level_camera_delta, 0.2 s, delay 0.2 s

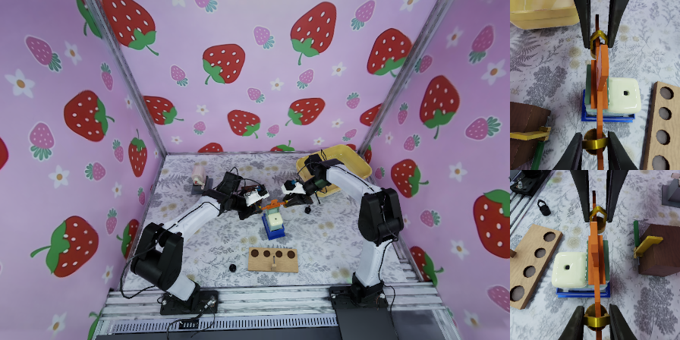R 136 760 462, -74 65 -19, -26 0 97, 23. L 14 761 431, 70 69 20, 27 0 -96, 23. Camera 911, 0 77 64, 100 0 0

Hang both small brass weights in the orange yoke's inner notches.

R501508502500497501490 L500510496502498494489
